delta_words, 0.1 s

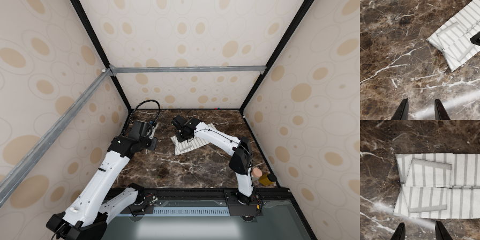R 18 654 386, -13 94 32, 93 0 38, 36. L -155 562 310, 18 83 53, 95 0 -32, 31. Camera 797, 0 77 64, 100 0 0

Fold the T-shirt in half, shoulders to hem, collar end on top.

R left 20 down 34 away 1 cw 1 open 1 L left 8 up 1 away 2 ccw 2 open 1
